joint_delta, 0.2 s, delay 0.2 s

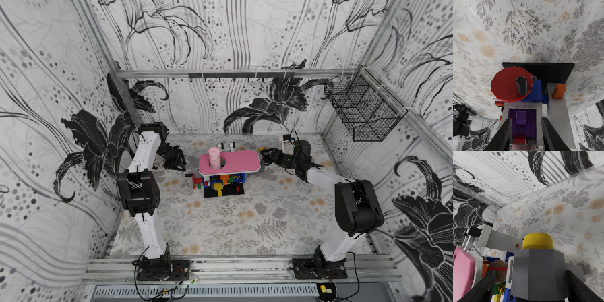R joints 8 100 59 11 -36 34, 453 -143 166, 62 68 -40, 24 -65 -73, 77. L joints 4 117 112 -88 29 -90, 383 256 177, 0 -45 -89, 100 7 -3, 31. Camera -129 58 895, 64 0 -77, -1 -100 -1

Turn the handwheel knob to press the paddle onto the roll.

R508530508516511508501 L519511557437479519501
